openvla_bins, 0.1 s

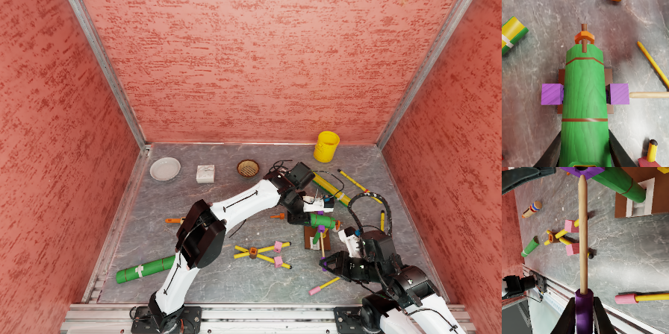R 223 294 748, -65 18 74, 71 50 51, 14. L 190 174 836, 53 57 62, -9 77 -63, 38. Camera 883, 1 -63 -77

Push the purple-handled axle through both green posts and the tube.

128 128 128 128 128 128 0 128 128 128 128 128 128 0
